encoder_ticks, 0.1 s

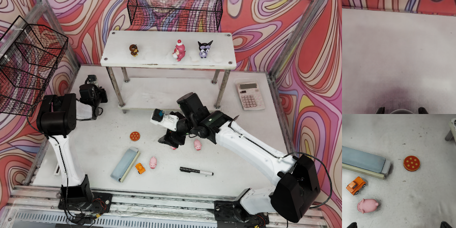R joints 45 82 66 -34 -25 -30, 225 9 190, 13 72 -69, 99 -14 4, 67. L joints 8 126 60 40 1 0, 543 382 27, 89 13 -43, 15 -99 0, 27. Camera -122 -44 853, 54 4 -84, 6 -100 0
2558,2979,2798,1656,1762,1707,67,2139,3479,2736,2499,2054,2053,27

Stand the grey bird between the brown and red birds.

2635,3117,2779,1691,1691,1536,68,2138,3448,2734,2475,2053,2052,0
